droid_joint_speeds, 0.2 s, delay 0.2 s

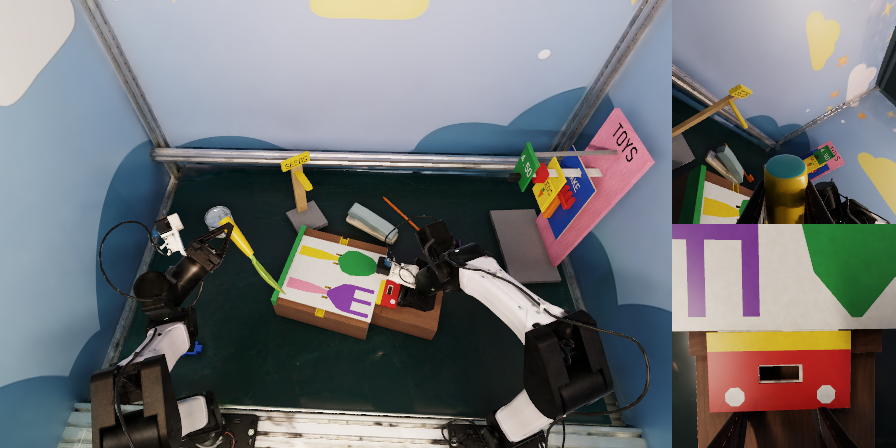R joints 23 95 66 -45 -19 -49, 297 -114 88, 10 41 -91, 97 -25 0, 44. L joints 18 75 23 68 50 -75, 347 274 268, 81 -56 17, -39 -31 87, 26. Camera -100 17 963, 56 4 -83, 4 -100 -1

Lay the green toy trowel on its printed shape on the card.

[0.07, 0.33, 0.84, -0.66, -0.77, 0.44, 0.55, 0.00, 0.01, 0.02, -0.02, 0.00, 0.01, 0.85]
